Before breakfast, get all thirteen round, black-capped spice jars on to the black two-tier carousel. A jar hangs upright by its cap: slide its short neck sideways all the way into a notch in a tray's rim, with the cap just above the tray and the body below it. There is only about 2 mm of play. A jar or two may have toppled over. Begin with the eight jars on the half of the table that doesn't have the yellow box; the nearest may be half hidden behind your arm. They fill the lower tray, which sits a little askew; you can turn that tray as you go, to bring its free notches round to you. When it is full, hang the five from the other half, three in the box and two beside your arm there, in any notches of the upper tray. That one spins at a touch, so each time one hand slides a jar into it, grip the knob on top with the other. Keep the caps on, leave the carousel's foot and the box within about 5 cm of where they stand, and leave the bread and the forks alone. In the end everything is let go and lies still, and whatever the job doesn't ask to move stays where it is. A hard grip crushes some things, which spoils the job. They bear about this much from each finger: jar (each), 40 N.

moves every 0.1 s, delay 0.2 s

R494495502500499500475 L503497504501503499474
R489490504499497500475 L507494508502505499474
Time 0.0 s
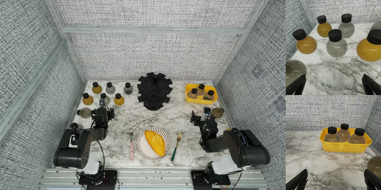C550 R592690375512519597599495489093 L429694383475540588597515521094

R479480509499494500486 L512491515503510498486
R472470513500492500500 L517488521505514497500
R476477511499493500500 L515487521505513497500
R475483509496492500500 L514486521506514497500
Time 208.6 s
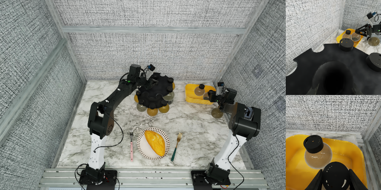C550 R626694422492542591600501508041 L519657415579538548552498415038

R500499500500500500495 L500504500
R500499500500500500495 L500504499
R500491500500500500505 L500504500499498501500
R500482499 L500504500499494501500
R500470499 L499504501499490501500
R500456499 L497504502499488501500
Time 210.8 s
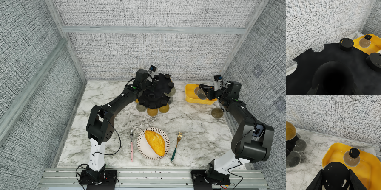C550 R600664405470542585594501533041 L518657416555539574580499440038

R463496482501488500500 L498505502499493500500
R465496481501488501500 L498505502499493500500
R465497480501488501500 L498505502499493500500
R458498476500486501500 L498505502499492500500
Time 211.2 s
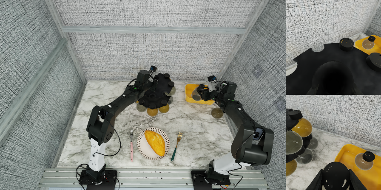C550 R587663401460543581590501544041 L518657416549539577585499447038

R465497480501488501500 L498505502499494500500
R466495480501489501500 L498505502499493500500
R466496478500489501500 L498505501499493500500
R460497475500487501500 L498505501499492500500
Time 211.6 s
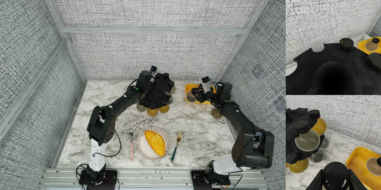C550 R577661396452543577585502553041 L517657416544539581588499452038

R454496473500486501500 L498505502499494500500
R454496473500487501500 L499505502499497500500
R456497474500488501500 L499505502
R458498478500490501500 L500505501
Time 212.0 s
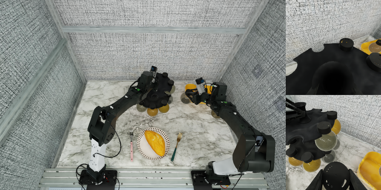C550 R564660391443543571579502562041 L517657416540539583590499457038

R463499483499492501500 L501505501
R469500488499495501500 L501505501
R476500491499497501500 L501505501
R484499495 L501504501
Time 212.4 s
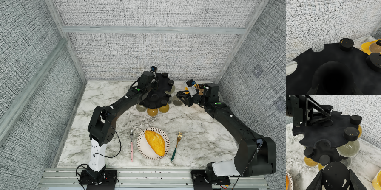C550 R549659385435543563570501571041 L517657416540539583590499457038

R489499501 L501504500
R492498506 L501504500
R492498508 L501504501
R492496510 L501504501
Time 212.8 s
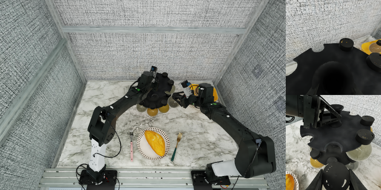C550 R545659384435544562569502572041 L517657416540539583590499457038

R493494511 L501504501
R493492511 L501504501
R493492512503500502500 L501504501
R494493509502500502500 L502504500
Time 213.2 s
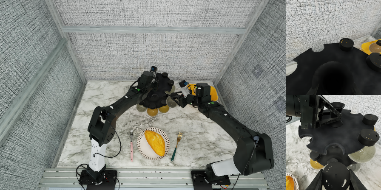C550 R543660387435545562570503572041 L517657416540539583590499457038

R495494507 L501504500
R497493505503500502500 L501504501
R498494504503500502500 L501504501
R498494504503500502500 L501504501
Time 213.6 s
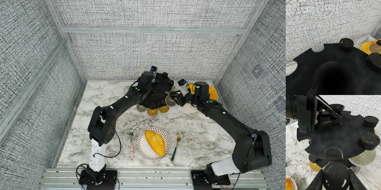C550 R542660388435545561570503572041 L517657416540539583590499457038

R498494504 L501504501
R498495503 L501504501
R499497502 L501504500
R499498501 L501504500
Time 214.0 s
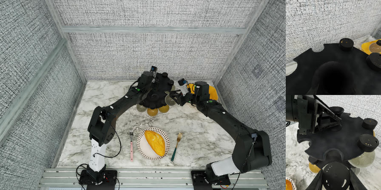C550 R542659388435543562570502572041 L517657416540539583590499457038

L501504501
L501504501
L501504501
L501504500
